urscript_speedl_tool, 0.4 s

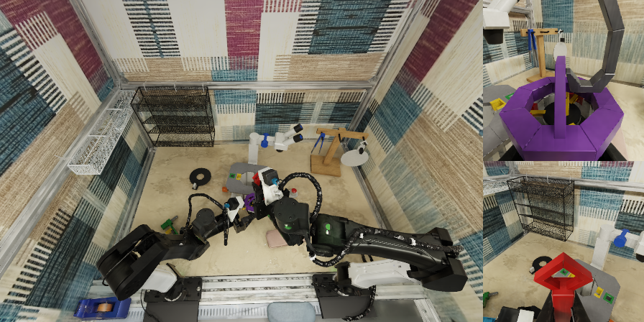R 42 518 330, -44 20 88, 90 1 45, 14. L 31 695 342, 89 1 46, 46 0 -89, 56. Camera 884, -1 77 63, 100 1 0

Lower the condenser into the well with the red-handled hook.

speedl(in_tool([0.006, 0.001, 0.015, 0.00, 0.00, 0.00]), a=5) # right
rq_move(255) # right
speedl(in_tool([0.000, -0.001, 0.000, 0.00, 0.00, 0.00]), a=5) # left
rq_move(119) # left
